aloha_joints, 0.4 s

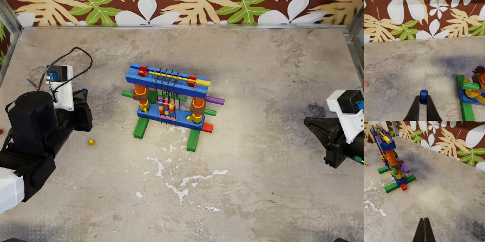R joints -23 54 32 -21 -56 -38, 277 -265 185, 69 60 -41, 66 -75 0, 0. L joints -13 69 28 17 -6 -3, 365 239 158, 90 -11 -41, -12 -99 1, 9. Camera -6 -5 720, 48 1 -88, 1 -100 -1
[-0.219, 1.200, 0.481, 0.300, -0.099, -0.048, 0.10, -0.398, 0.949, 0.560, -0.363, -0.971, -0.671, 0.00]

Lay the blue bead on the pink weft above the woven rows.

[-0.446, 1.148, 0.425, 0.478, -0.292, -0.089, 0.00, -0.398, 0.949, 0.560, -0.363, -0.971, -0.671, 0.00]
